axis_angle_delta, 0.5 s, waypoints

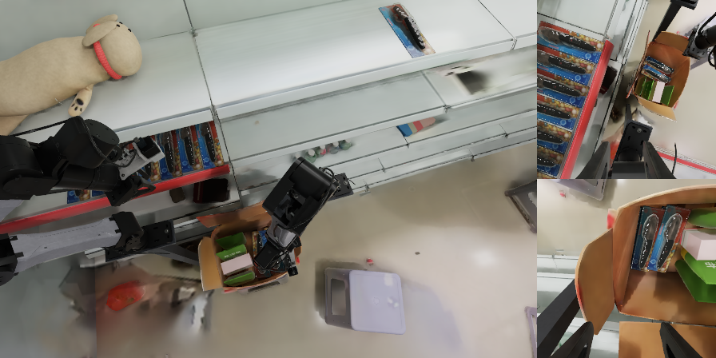R -110 -146 -117, 7 -12 -99, -1 99 -12, 60. L 55 162 271, 15 -40 -90, -94 -34 0, 30. Camera -233 -52 816, 37 -10 -92, -27 -96 0

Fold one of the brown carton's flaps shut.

right position: 0.0 -5.2 -3.4; rotation: -0.98 0.19 0.03 3.1; gripper: 6.0
left position: 0.0 0.0 0.0; gripper: 3.0
